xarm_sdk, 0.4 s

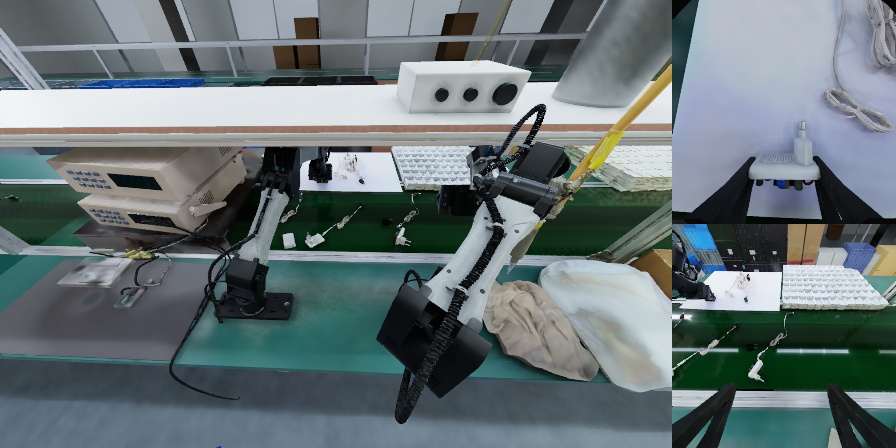R 192 -284 235, 85 0 -53, 1 -100 0, 94. L 624 115 24, 54 0 -84, 0 -100 0, 59. Camera -252 0 559, 72 4 -69, 4 -100 -2
right.set_servo_cartesian([192.4, -284.5, 234.5, 179.8, -58.2, 0.5])
right.set_gripper_position(850)
left.set_servo_cartesian([623.7, 114.7, 24.2, -179.9, -33.0, -0.3])
left.set_gripper_position(531)

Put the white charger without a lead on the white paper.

right.set_servo_cartesian([192.4, -284.4, 234.6, 179.8, -58.2, 0.5])
left.set_servo_cartesian([624.7, 115.4, 29.3, -179.4, -33.4, -0.3])
left.set_gripper_position(429)
